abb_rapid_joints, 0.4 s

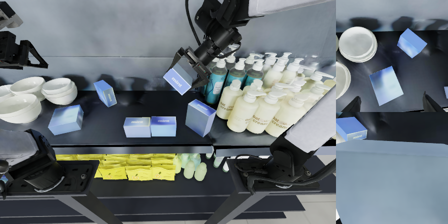R joints 32 88 71 -50 -33 53, 246 -47 185, -1 65 -76, -24 -74 -63, 84. L joints 38 53 62 -68 29 33, 213 376 244, 66 -10 -74, -7 -99 7, 71. Camera -165 3 404, 75 -2 -66, -2 -100 1
T_ROB_R: MoveAbsJ [31.6,87.8,71.4,-50.3,-33.3,52.8], vmax, fine, tool0;
T_ROB_R: g_MoveTo 84.0;
T_ROB_L: MoveAbsJ [38.2,53.0,61.6,-67.8,29.4,32.9], vmax, fine, tool0;
T_ROB_L: g_MoveTo 71.0;

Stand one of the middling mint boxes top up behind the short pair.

T_ROB_R: MoveAbsJ [30.3,75.0,58.4,-42.9,-46.0,69.7], vmax, fine, tool0;
T_ROB_R: g_MoveTo 79.3;
T_ROB_L: MoveAbsJ [35.5,51.8,60.1,-66.3,28.0,33.7], vmax, fine, tool0;
T_ROB_L: g_MoveTo 72.0;
